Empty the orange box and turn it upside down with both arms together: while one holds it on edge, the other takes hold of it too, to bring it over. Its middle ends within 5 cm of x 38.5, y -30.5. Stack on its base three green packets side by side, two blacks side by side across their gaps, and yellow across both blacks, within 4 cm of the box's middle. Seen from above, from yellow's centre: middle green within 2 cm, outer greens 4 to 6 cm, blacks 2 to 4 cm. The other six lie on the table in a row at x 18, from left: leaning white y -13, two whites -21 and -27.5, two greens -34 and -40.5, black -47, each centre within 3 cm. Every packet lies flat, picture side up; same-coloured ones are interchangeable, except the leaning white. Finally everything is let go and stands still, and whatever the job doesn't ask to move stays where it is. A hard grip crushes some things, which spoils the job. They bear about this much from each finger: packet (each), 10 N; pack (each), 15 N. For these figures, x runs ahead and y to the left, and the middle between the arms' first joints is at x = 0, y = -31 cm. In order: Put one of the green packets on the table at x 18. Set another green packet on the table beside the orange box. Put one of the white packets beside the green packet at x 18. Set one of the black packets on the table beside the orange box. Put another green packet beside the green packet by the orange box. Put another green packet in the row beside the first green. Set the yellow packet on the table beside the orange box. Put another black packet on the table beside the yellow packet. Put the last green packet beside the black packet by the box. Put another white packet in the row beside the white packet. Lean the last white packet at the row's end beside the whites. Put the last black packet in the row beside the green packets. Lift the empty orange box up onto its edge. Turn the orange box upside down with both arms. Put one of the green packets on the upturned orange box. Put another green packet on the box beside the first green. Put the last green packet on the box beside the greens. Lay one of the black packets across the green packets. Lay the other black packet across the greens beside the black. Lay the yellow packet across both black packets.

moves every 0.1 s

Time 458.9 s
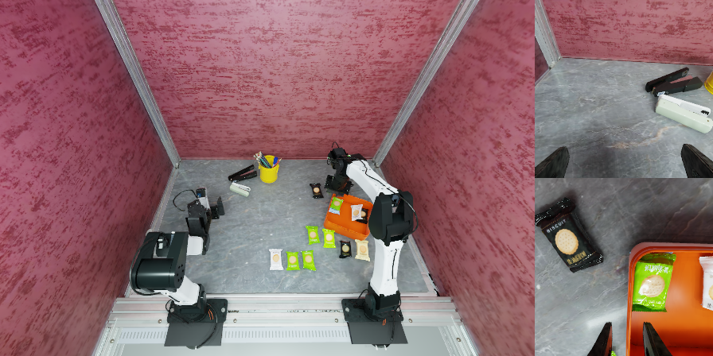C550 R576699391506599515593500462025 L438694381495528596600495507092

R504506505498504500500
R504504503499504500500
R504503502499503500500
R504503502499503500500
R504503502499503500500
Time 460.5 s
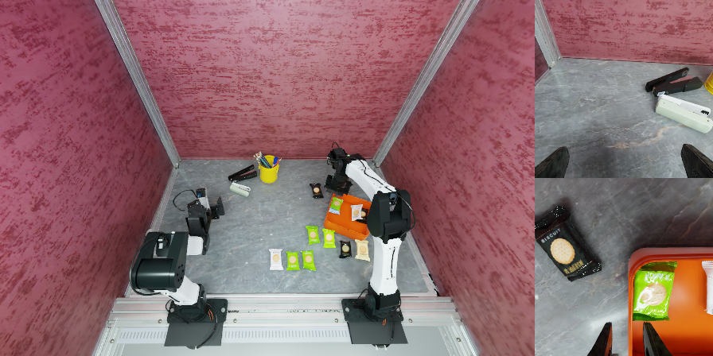C550 R577701392506599514591500459025 L438694381495528596600495507092

R492534503
R491534503
R490530504
R492526503
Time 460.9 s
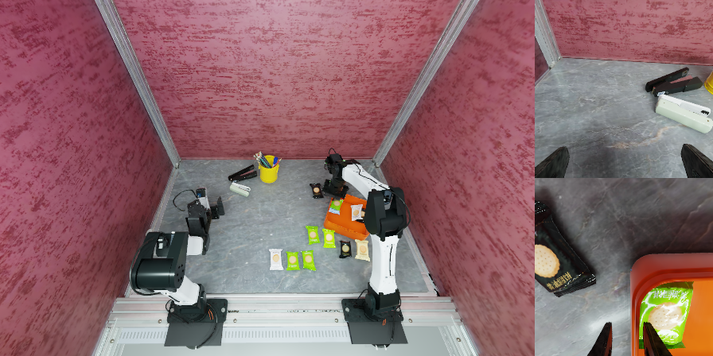C550 R576711393507599513591499458025 L438694381495528596600495507092

R493525502
R495525500
R496526500
R496521499
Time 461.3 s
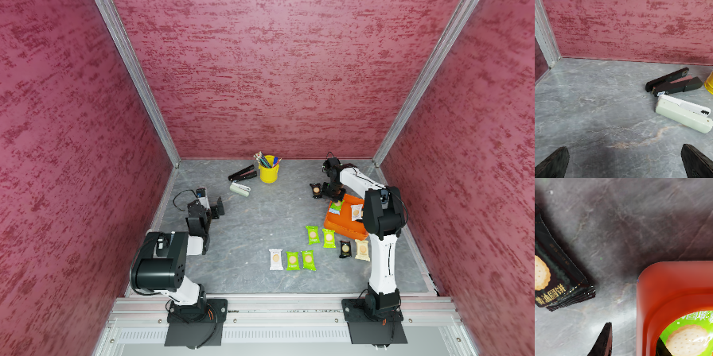C550 R576716394506599514591500458025 L438694381495528596600495507092

R496515498
R496508498
R496505498
R499505496500499499510
